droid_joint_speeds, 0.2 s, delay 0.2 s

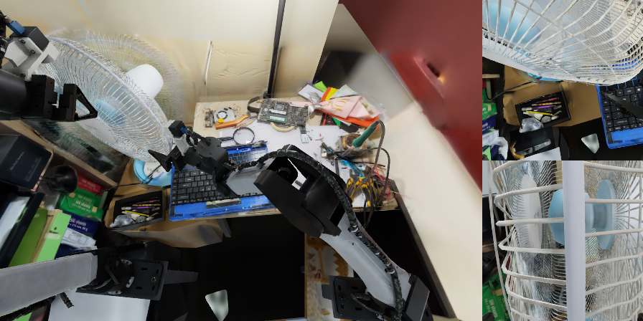R joints 56 147 91 61 -12 6, 347 260 116, 38 92 8, 92 -37 -9, 93. L joints 13 77 98 -85 5 10, 271 354 311, 45 0 -89, 1 -100 1, 93. Camera 22 -11 588, 50 7 -86, 8 -100 -4

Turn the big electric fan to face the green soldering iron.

[0.00, 0.03, 0.05, -0.01, 0.01, 0.00, 0.00, 0.00, 0.00, 0.00, 0.00, 0.00, 0.00, 0.00]
